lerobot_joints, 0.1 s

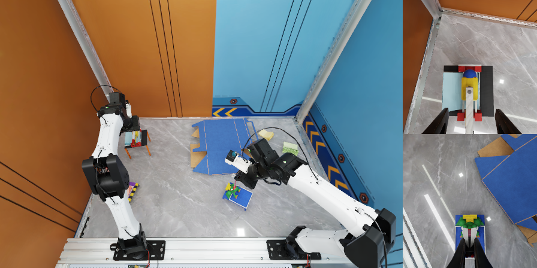R joints 36 72 66 -53 -14 -19, 226 -89 186, 25 48 -84, 86 -51 -3, 12. L joints 11 114 115 -60 1 1, 486 398 203, 49 8 -87, 16 -99 0, 55. Camera -135 49 875, 65 1 -76, 0 -100 -1
{"right_j1.pos": 36.1, "right_j2.pos": 72.0, "right_j3.pos": 65.8, "right_j4.pos": -52.8, "right_j5.pos": -14.0, "right_j6.pos": -18.9, "right_grip.pos": 13, "left_j1.pos": 10.5, "left_j2.pos": 114.0, "left_j3.pos": 114.7, "left_j4.pos": -60.4, "left_j5.pos": 0.7, "left_j6.pos": 0.9, "left_grip.pos": 59}

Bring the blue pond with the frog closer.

{"right_j1.pos": 37.3, "right_j2.pos": 72.2, "right_j3.pos": 64.2, "right_j4.pos": -47.4, "right_j5.pos": -13.1, "right_j6.pos": -18.6, "right_grip.pos": 0, "left_j1.pos": 10.5, "left_j2.pos": 114.0, "left_j3.pos": 114.7, "left_j4.pos": -60.4, "left_j5.pos": 0.7, "left_j6.pos": 0.9, "left_grip.pos": 60}
